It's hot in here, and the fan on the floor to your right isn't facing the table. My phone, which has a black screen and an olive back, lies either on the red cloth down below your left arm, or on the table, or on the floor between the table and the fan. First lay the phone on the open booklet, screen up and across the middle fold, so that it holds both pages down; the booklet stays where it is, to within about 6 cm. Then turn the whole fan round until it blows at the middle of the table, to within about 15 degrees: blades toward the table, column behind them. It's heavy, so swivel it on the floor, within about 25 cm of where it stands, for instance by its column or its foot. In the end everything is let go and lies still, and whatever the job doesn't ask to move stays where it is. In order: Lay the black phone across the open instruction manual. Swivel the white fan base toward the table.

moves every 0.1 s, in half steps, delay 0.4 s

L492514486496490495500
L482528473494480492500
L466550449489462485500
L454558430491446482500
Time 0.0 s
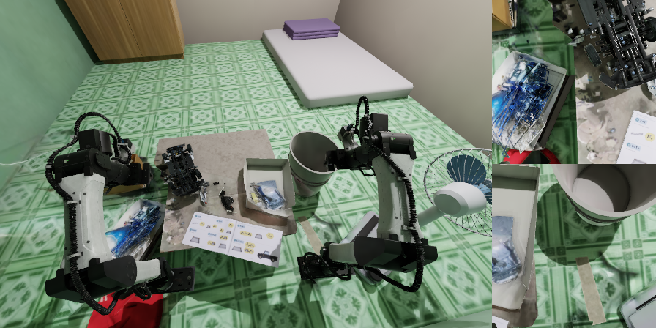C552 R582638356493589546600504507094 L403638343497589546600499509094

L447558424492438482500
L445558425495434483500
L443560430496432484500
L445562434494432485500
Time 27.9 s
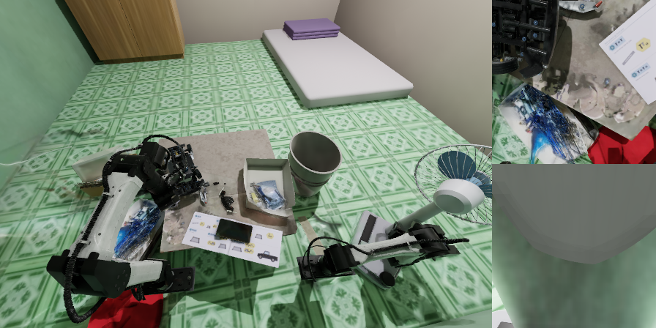C552 R694734334546521586588501453053 L426658336501598518556515419093

R412466545521430504490
R433476532515452505490
R461490521506476504490
R485504511496492502490
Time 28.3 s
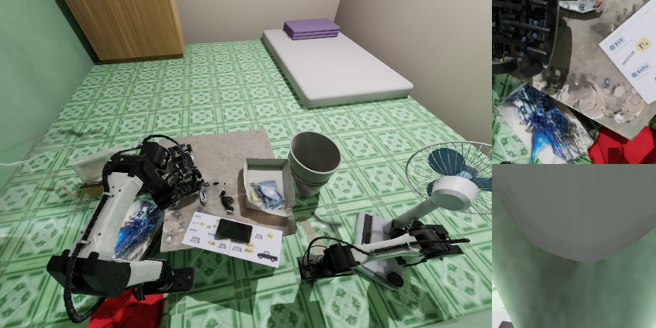C552 R692734339527520594596501473054 L426658336501598518556515419093

R483502511496492502490
R481502512496492502490
R481502512498492501490
R481502512498492501490
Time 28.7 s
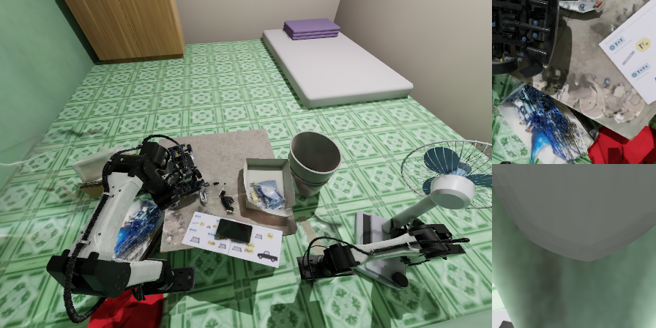C552 R691734340519520596598501480054 L426658336501598518556515419093

R481502512496492502490
R481502512496492502490
R483502511498492501490
R482502509498492501490
R482502509498492501490
R482502508498494501490
R482504508498494501490
R482502508498494501490
R482502508498494501490
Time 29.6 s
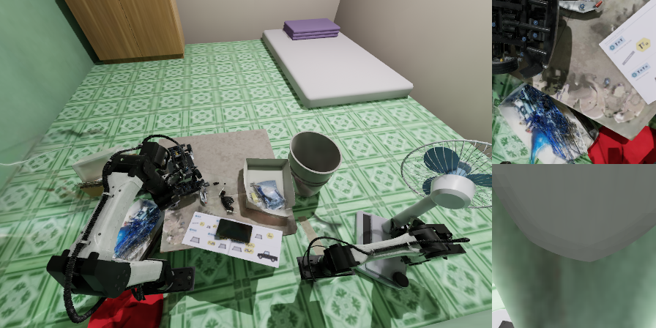C552 R692734340519521596598501481054 L426658336501598518556515419093

R491502504500496500540
R499502498500500500540
R496500486500500500534
R497494473501502502500
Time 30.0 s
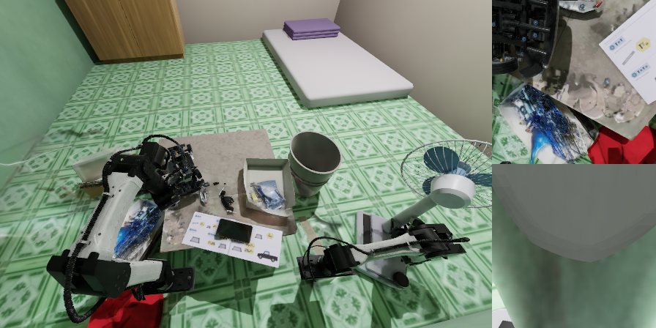C552 R692734340518521596598501481054 L426658336501598518556515419093

R493492447495502504500
R498482421490504502500
R501466409481510501500
R506456400474520500500
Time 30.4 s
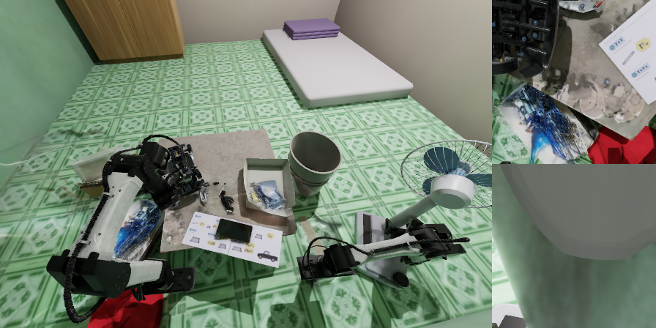C552 R690736340517523596598501482093 L426658336501598518556515419093

R495462426475536502500
R488474455478548505500
R492484475487562501500
R515474489495570493500
